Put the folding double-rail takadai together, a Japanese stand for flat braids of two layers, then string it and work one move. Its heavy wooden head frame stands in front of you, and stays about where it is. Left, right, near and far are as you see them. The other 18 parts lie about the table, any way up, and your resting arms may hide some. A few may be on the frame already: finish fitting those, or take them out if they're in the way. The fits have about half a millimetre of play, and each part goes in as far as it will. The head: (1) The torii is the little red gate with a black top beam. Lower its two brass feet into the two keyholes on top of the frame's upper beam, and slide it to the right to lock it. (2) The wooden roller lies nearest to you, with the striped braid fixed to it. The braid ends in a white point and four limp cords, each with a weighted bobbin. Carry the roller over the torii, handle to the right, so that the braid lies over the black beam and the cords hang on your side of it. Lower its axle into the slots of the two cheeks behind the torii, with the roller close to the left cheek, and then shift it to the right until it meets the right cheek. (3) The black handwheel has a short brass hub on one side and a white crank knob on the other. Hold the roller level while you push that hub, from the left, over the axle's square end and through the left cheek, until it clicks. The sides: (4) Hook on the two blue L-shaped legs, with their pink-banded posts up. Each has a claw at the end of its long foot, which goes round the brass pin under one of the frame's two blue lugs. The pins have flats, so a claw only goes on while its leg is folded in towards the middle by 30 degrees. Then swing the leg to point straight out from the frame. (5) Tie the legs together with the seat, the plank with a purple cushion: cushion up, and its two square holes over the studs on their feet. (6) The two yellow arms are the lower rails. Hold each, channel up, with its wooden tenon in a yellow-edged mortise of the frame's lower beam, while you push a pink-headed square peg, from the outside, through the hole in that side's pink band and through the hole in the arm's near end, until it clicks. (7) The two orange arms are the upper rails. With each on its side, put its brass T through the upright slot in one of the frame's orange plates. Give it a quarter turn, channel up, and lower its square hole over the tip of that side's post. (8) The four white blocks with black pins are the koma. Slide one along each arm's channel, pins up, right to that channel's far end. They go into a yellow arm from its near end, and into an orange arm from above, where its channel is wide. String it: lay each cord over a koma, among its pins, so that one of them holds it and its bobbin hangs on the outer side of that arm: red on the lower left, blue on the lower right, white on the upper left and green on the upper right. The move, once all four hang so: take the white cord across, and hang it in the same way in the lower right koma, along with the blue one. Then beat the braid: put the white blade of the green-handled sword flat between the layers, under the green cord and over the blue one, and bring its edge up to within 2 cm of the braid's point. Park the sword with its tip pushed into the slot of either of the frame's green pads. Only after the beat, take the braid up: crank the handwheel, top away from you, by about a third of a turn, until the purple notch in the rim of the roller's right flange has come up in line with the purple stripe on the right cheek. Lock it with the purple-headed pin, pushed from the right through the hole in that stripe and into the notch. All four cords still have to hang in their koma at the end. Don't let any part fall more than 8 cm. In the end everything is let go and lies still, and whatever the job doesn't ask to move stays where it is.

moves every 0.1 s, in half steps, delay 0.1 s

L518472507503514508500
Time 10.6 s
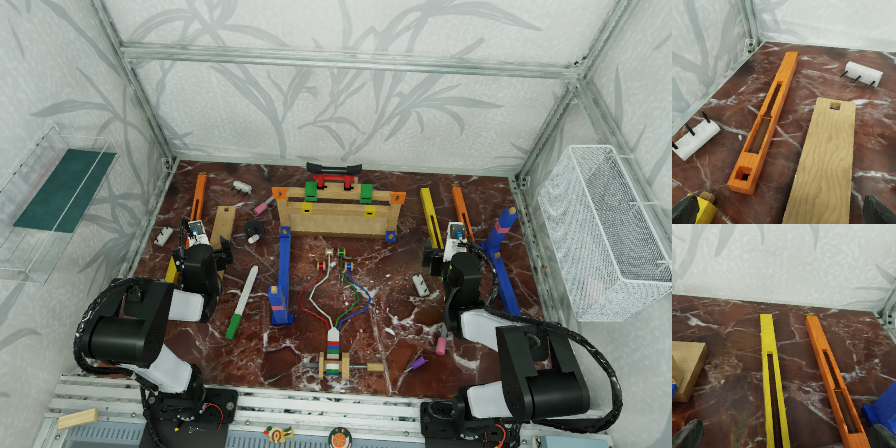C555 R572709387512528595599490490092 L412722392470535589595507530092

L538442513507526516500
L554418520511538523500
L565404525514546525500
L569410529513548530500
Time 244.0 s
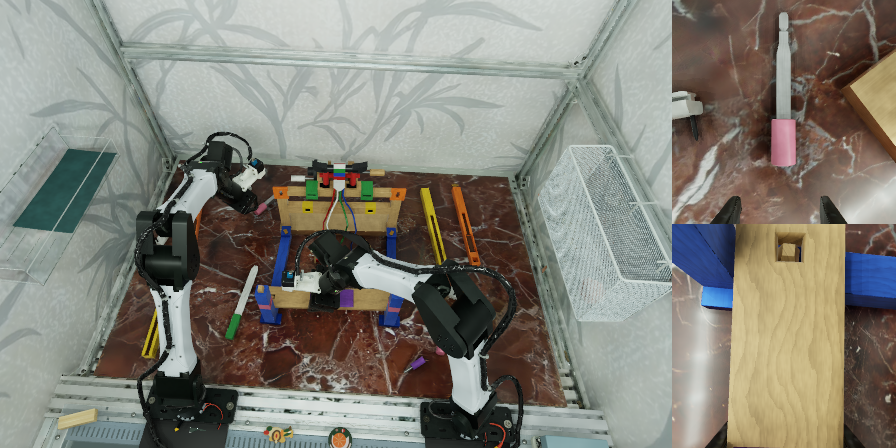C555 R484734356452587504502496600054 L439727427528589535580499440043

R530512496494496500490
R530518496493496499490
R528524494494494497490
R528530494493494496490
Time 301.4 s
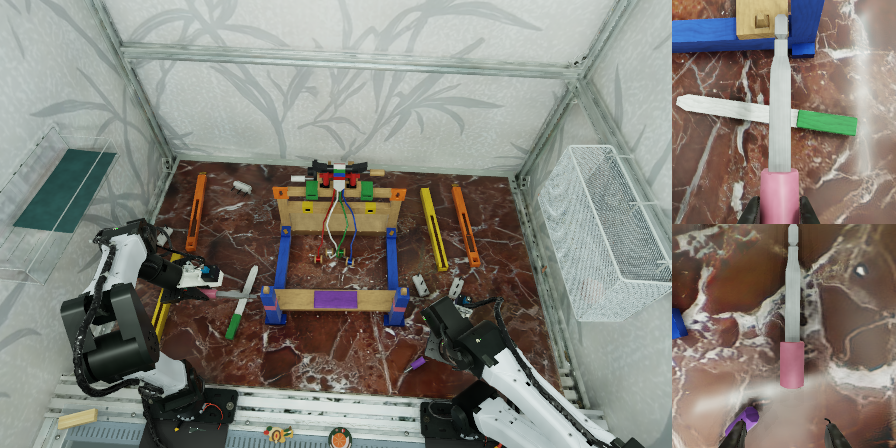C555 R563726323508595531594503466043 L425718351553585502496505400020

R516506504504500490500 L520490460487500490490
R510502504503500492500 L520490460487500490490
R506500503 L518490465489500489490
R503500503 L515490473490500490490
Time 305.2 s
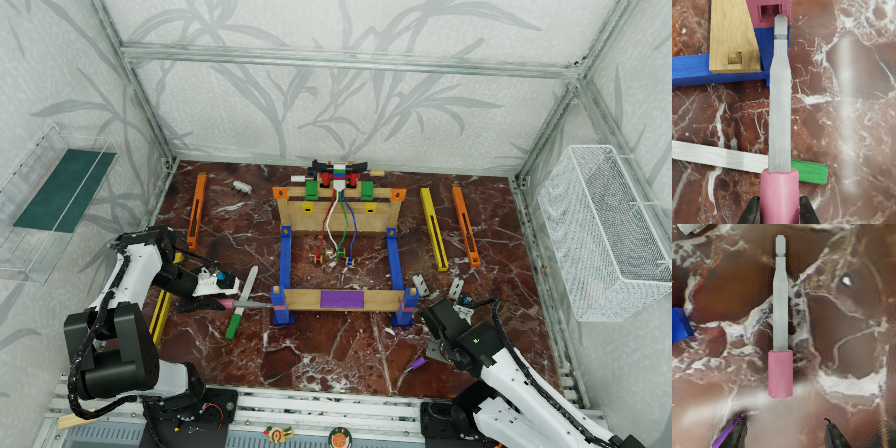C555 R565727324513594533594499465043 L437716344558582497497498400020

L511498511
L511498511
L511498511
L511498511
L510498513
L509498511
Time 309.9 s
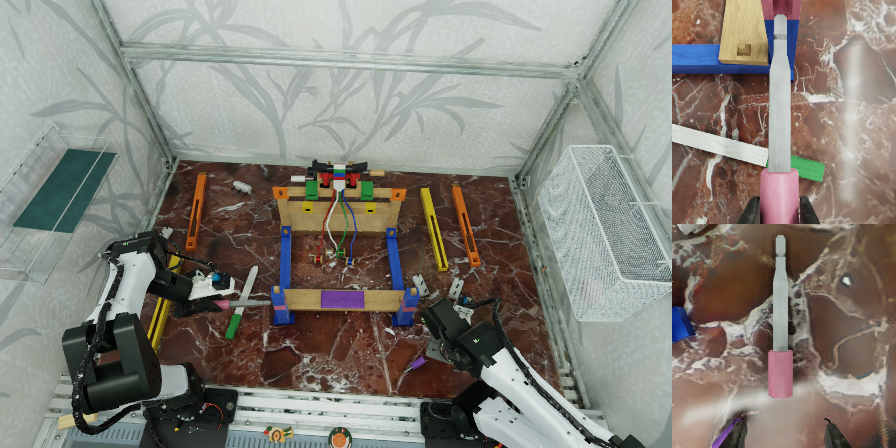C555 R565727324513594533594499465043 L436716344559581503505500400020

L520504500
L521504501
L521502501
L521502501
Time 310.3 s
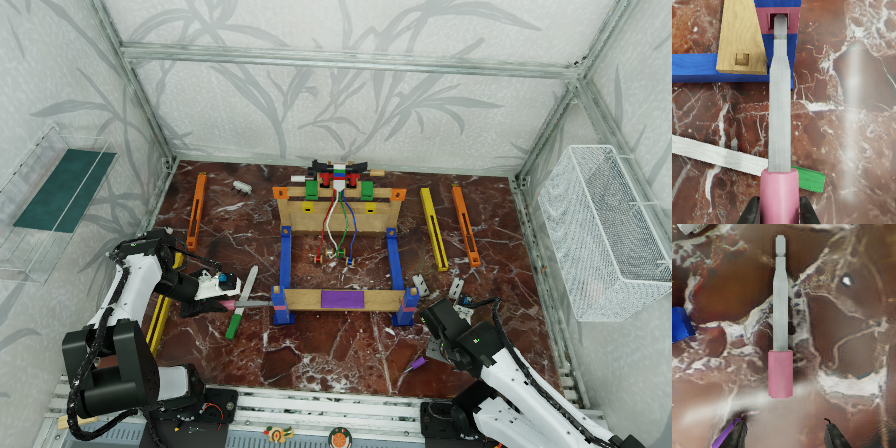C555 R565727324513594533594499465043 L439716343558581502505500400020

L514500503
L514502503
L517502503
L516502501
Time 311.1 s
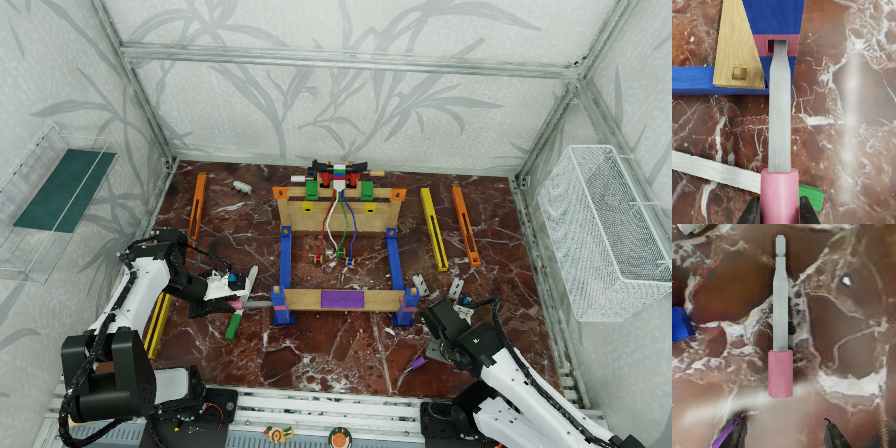C555 R565727324513594533594499465043 L443716343558582502505499400020

L508500503
L507500501
L506500503
L506500503
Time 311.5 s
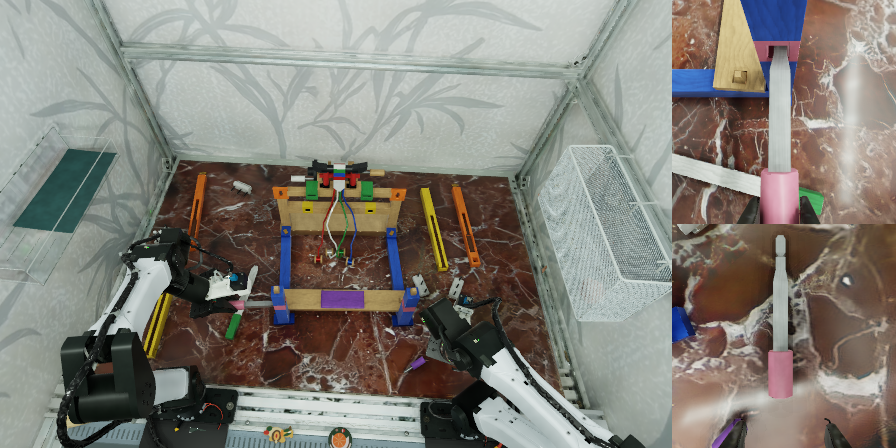C555 R565727324513594533594499465043 L443716343558582503506499400020

L506500503
L506500503
L506500503
L506500503
L504498501
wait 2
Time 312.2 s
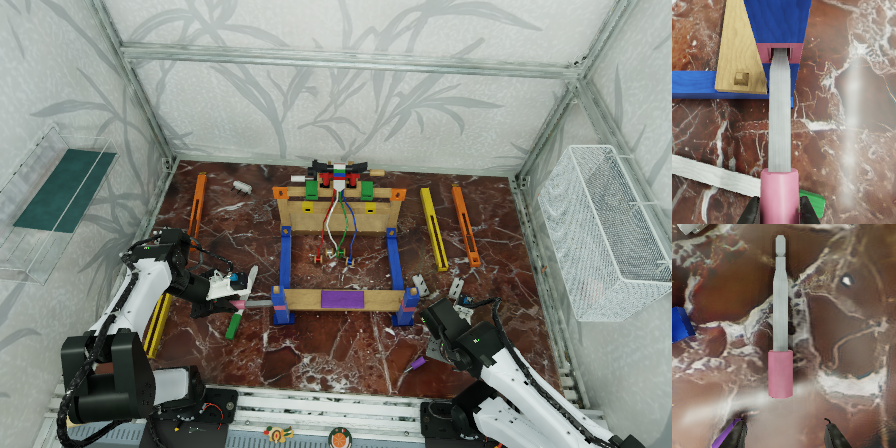C555 R565727324513594533594499465043 L444716344558581503506499400020

hold
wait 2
L508498500499502499509
L514498500
L514500500
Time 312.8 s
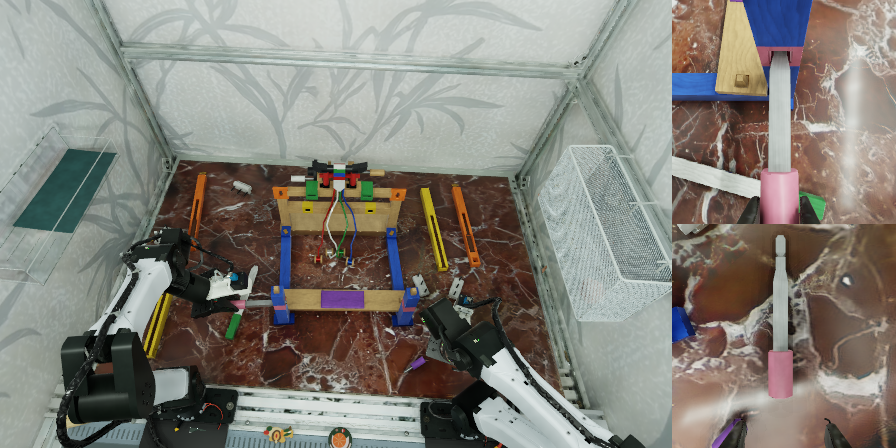C555 R565727324513594533594499465043 L445716343559581502505499400021

L514500503
L514500503
L516500501
L516500501
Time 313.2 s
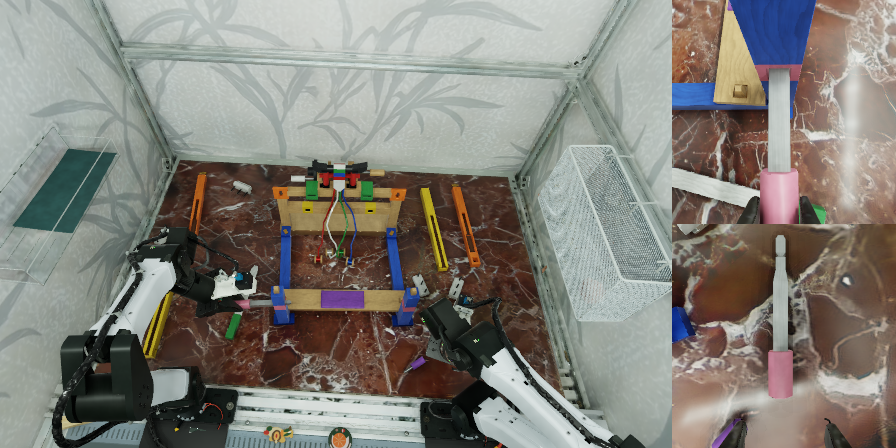C555 R565727324513594533594499465043 L447716344559581502505499400021

L516500501
L514500500
L514500500
L516500501
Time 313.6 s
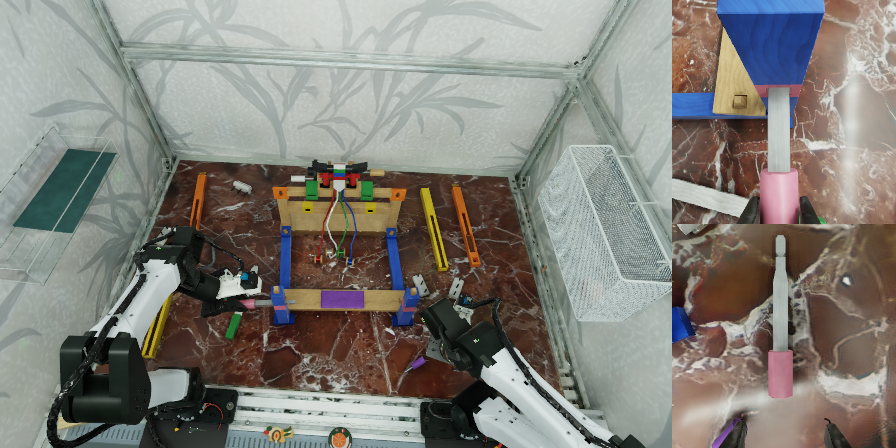C555 R565727324513594533594499465043 L450716344559580502505499400021

L513500501
L513502501500498500500
L513502501
L514502503
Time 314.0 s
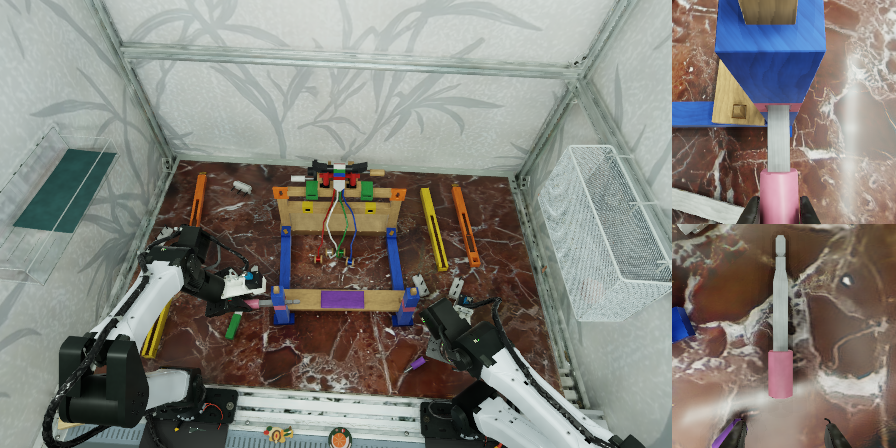C555 R565727324513594533594499465043 L453716344560580502505499400021

L514500503
L516500501
L514502503
L514502503
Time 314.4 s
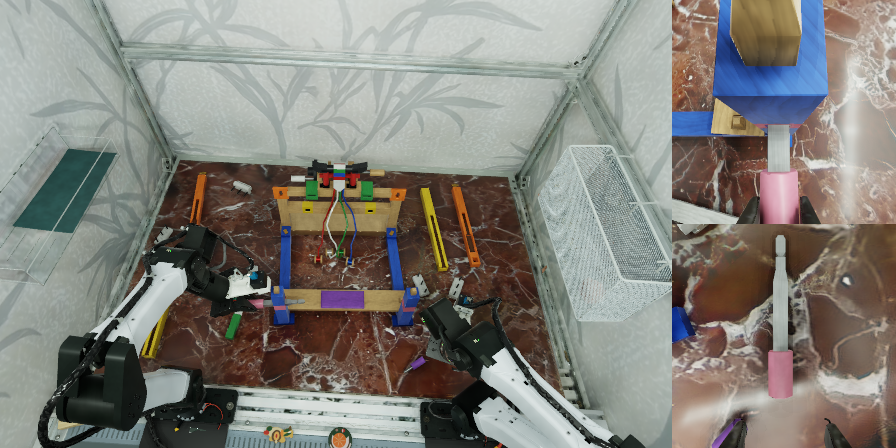C555 R565727324513594533594499465043 L455716344560580502505499400021

L514502503
L511502503
L506502503
hold
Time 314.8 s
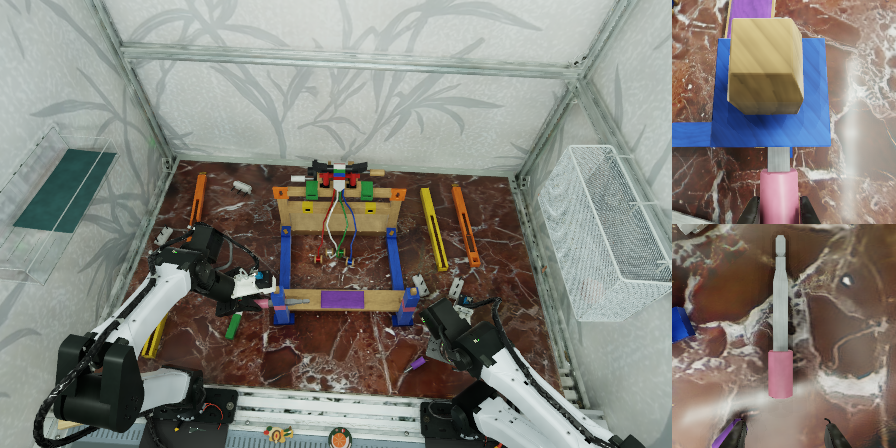C555 R565727324513594533594499465043 L458716344561580502505498400021

hold
hold
L497502503
L497502503
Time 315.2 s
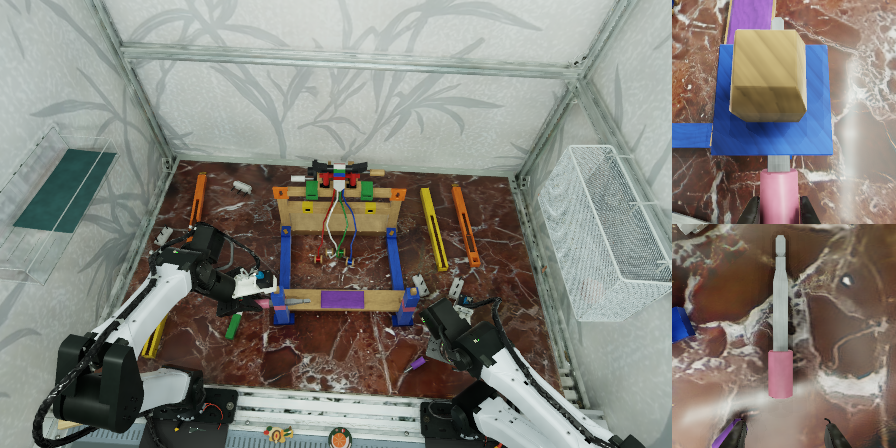C555 R565727324513594533594499465043 L458716344560580502506498400021

L497502503
L496502501
L496502501
L496502501
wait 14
R501506501
R500514503
R500522503
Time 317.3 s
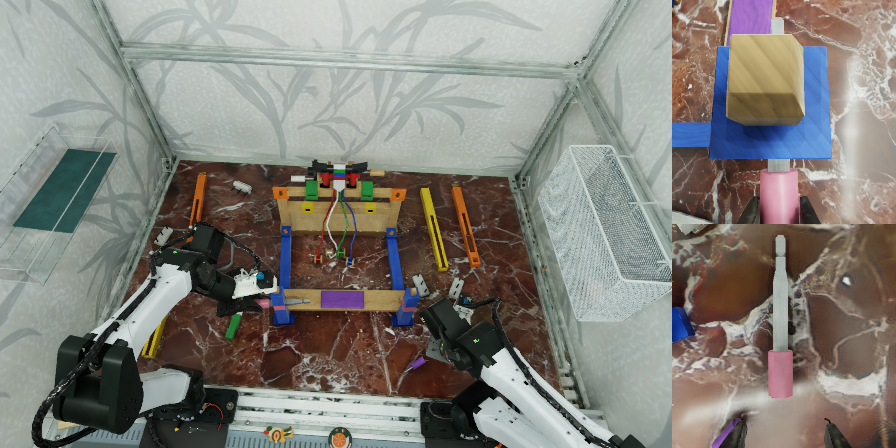C555 R565727324513594533594499465043 L458716344560580502506499400021

R500524506
R499522510
R497522511504500501500
R496522513
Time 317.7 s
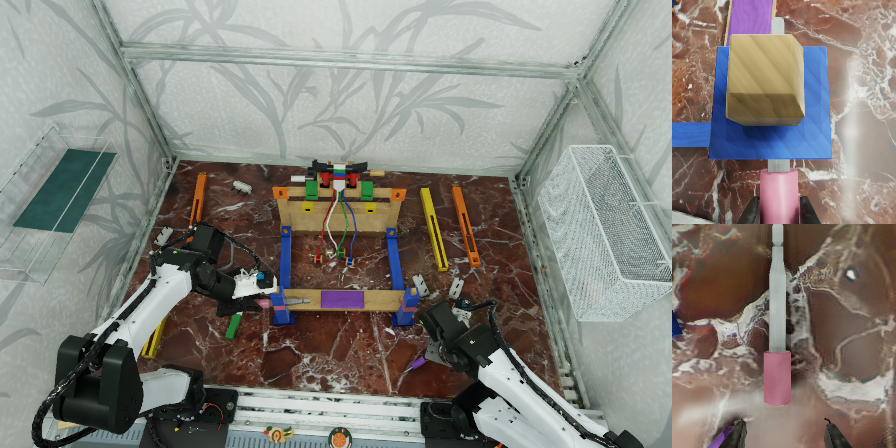C555 R565731324513594532594498466043 L458716344560580502506499400021

R497522511
R497520514
R497520514
R499522513
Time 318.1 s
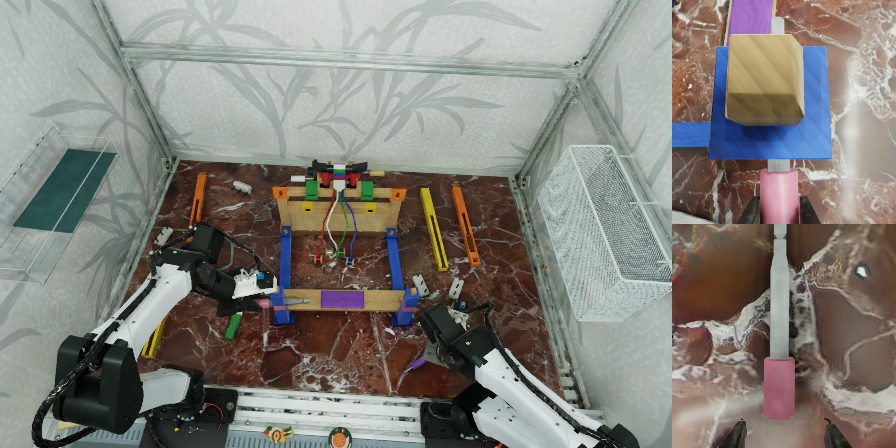C555 R565735324514594532594498466043 L458716344560580502506499400021

R499522513
R499520513506500503500
R499518513506500503500
R499514513506500503500
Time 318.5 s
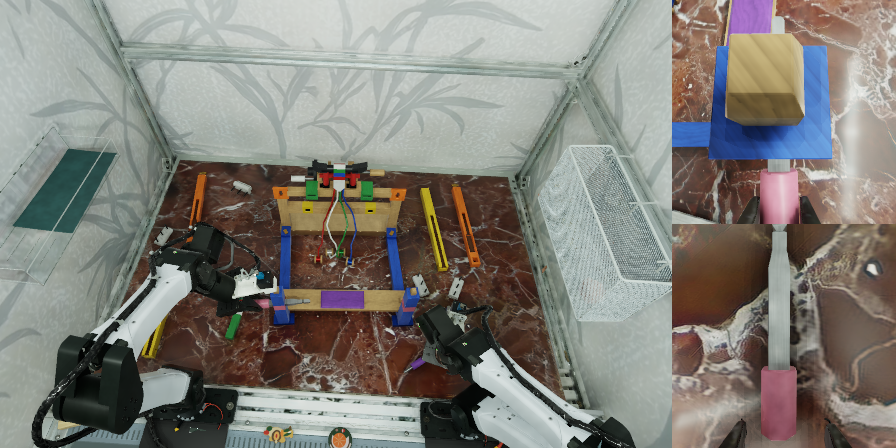C555 R565738325514594533594498466043 L458716344560580502506499400021

R499514513
R499514513
R499514510
R499508510
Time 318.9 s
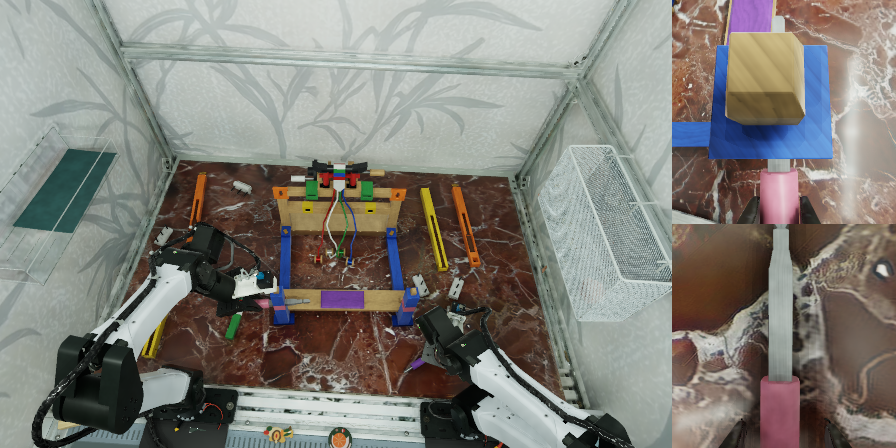C555 R565741326514593533594499466043 L458716344560580503506499400021

R497504508
R499502507
R501502504
R500502503
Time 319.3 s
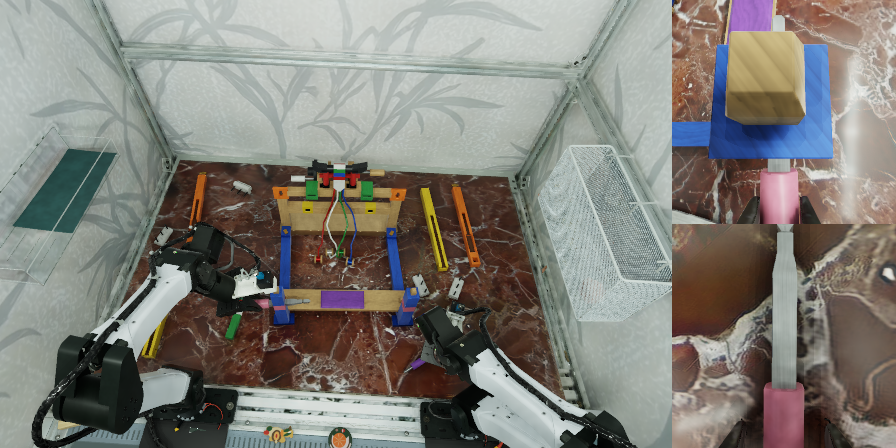C555 R565741326513593534594499466043 L458716344560580503506499400021

hold
hold
hold
hold
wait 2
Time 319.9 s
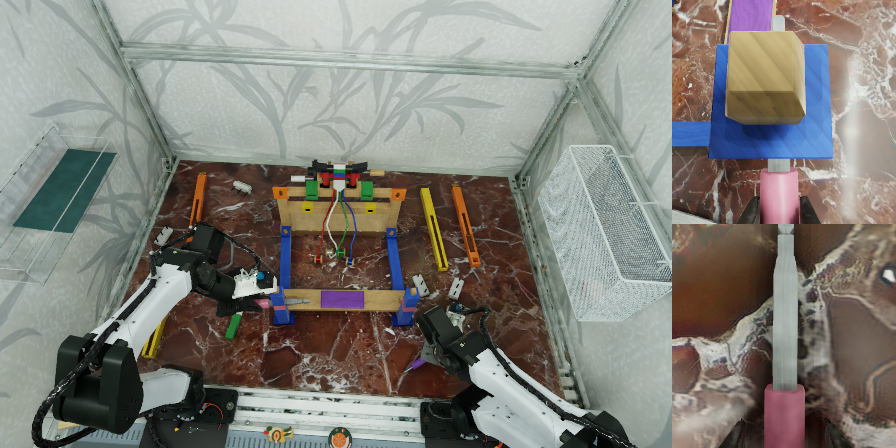C555 R565741327513593535594500466043 L458716344560580503506499400021

hold
hold
hold
hold
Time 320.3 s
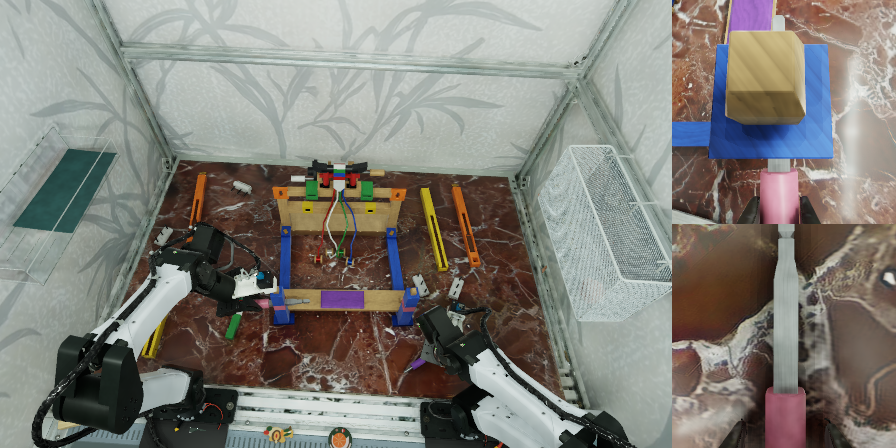C555 R565741327513593535594500466043 L458716344560580503506499400021

R500502497499500501460
R500502497499500501460
R503502494497500500478
R503502494499500499481
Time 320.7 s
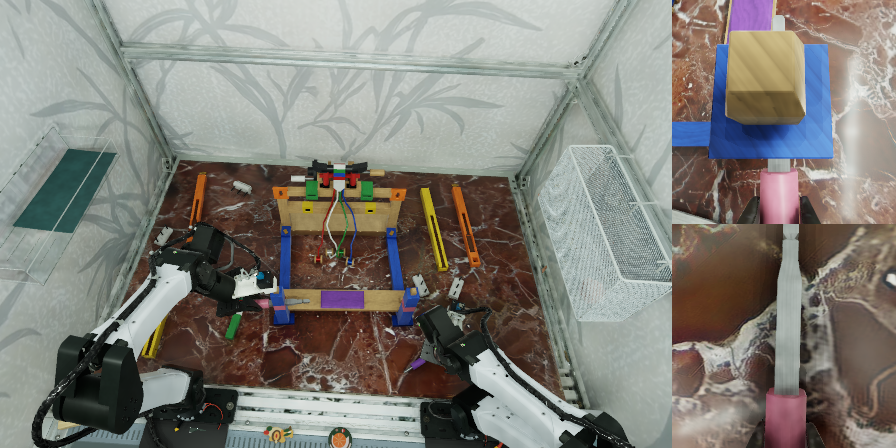C555 R564741327512593536594501466020 L458716344560580503506499400021

R501502496499500499481
R501502496499500499481
R504470496
R504438496497498497490
R507426501496482499490
R506424511499466499490
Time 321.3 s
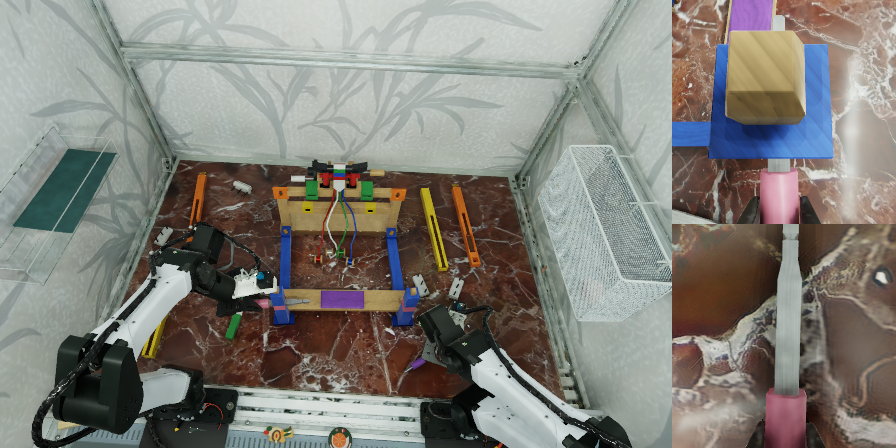C555 R565735327511593535594501467020 L458716344560580503506499400021

R516442513496452499490
R517454511494440497490
R521448524496434499490
R523438534497428500490
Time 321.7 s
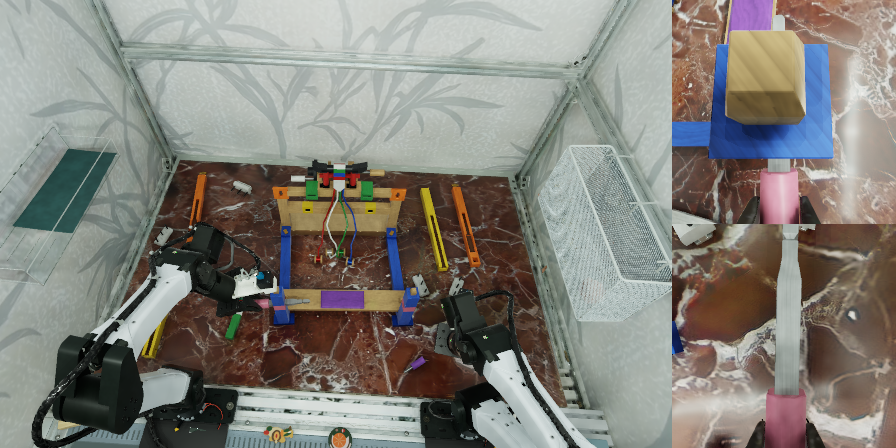C555 R570729329506594534599500483020 L458716344560580503506499400021

R524432544499424501490
R526434545499420501490
R520442542500418506490
R516448538503418506490
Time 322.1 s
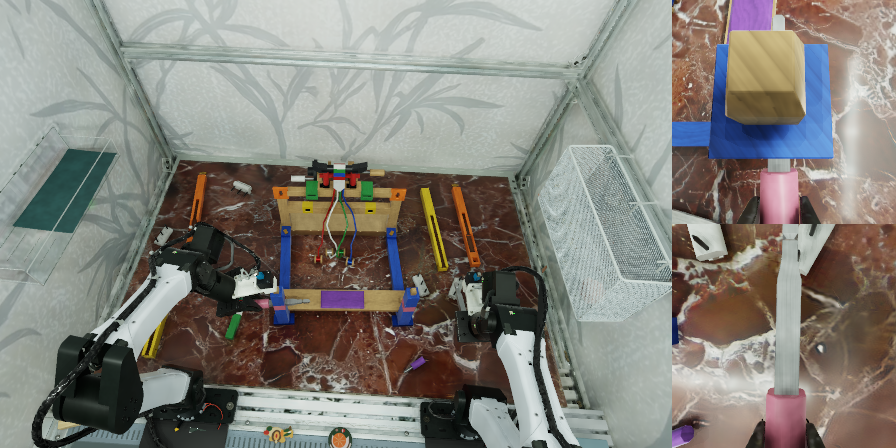C555 R578721336497595530600500510020 L458716344560580503506499400021

R509458534504420507490
R503464528507422507490
R497474525509426508490
R493478521507428510490
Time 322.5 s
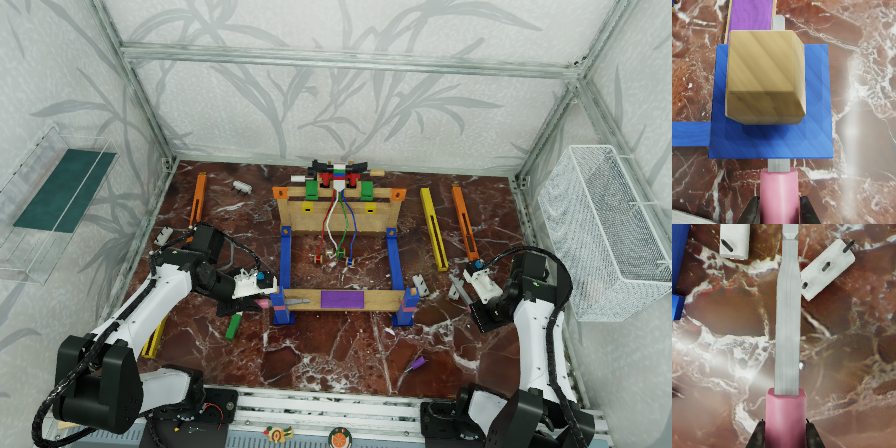C555 R582718340485595527591502542020 L458716344560580503506499400021

R490482518509430511490
R489484517510432510490
R486488514510434510490
R483488511510436510490
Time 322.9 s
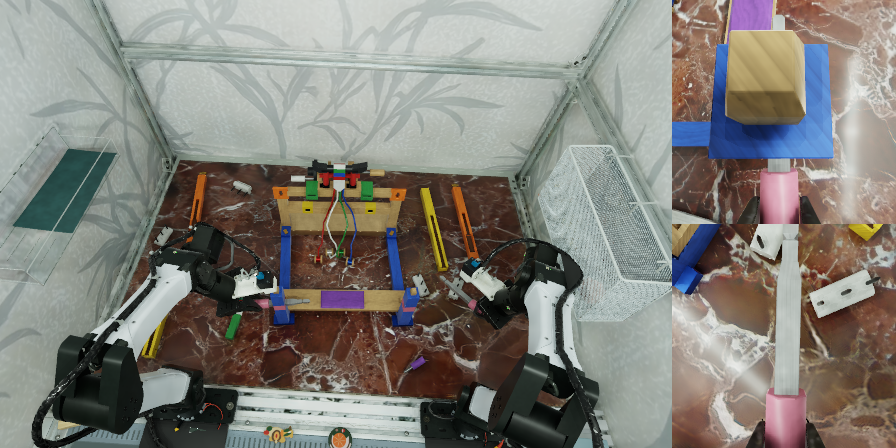C555 R583718343476595522574503568020 L458716344560580503506499400021

R483488511509436511490
R483490509509438511490
R482490507507440513490
R480488503507442513490
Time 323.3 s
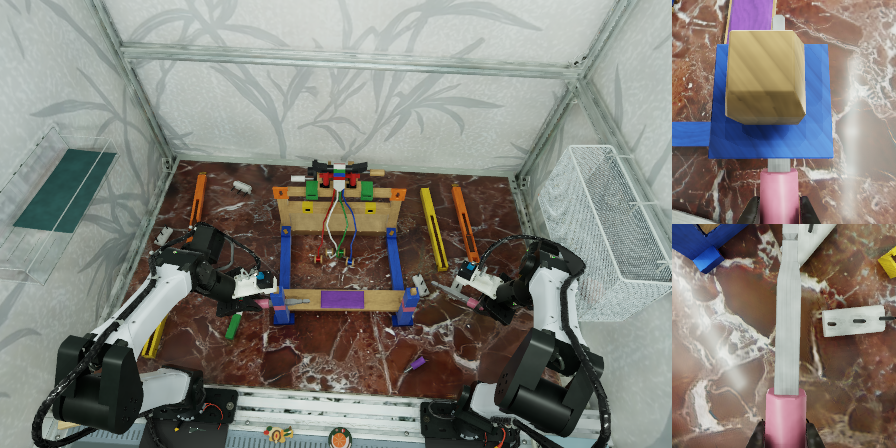C555 R584719345469594517551501586020 L458716344560580503506499400021

R480486500506446511490
R480484497504448513490
R482482496503452511490
R480482494501454513490
